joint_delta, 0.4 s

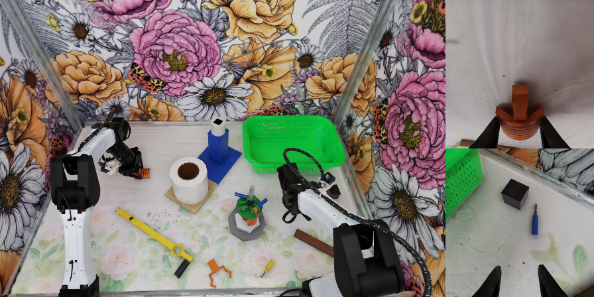R joints 10 82 45 -35 38 62, 293 -357 79, 35 -57 -74, -85 -53 1, 41. L joints 0 137 115 -66 15 -95, 472 258 17, 3 -26 -96, 100 8 1, 43. Camera -145 -50 876, 65 -1 -76, -2 -100 0

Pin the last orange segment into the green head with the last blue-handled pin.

R481503443591526521499 L500500500500500500457
